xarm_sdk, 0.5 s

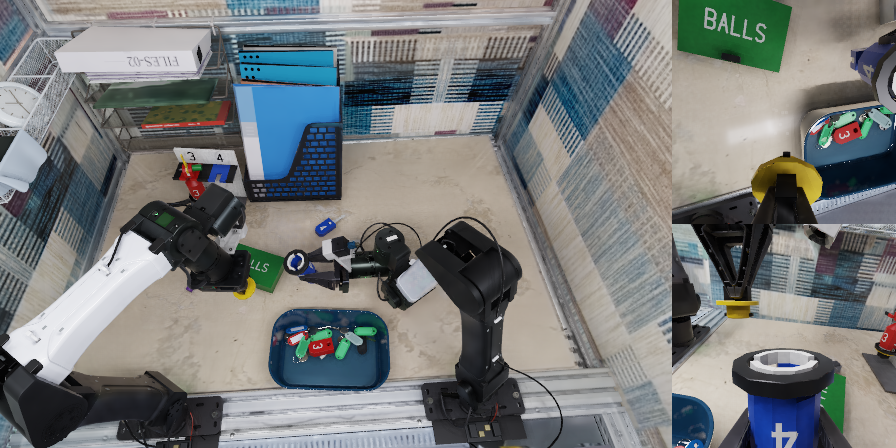R 253 24 137, 0 100 0, 99 0 12, 40. L 195 146 194, 10 -22 -97, -17 -96 21, 12. Camera -148 -19 889, 56 -3 -83, -6 -100 0
right.set_servo_cartesian([252.9, 24.2, 136.7, 90.5, -83.3, 179.4])
right.set_gripper_position(365)
left.set_servo_cartesian([194.9, 146.0, 193.9, 168.0, -7.6, -8.4])
left.set_gripper_position(107)

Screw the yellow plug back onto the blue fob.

right.set_servo_cartesian([253.0, 24.2, 136.5, 90.3, -83.3, 179.5])
right.set_gripper_position(0)
left.set_servo_cartesian([245.1, 61.8, 221.6, 155.6, -6.2, 0.6])
left.set_gripper_position(0)
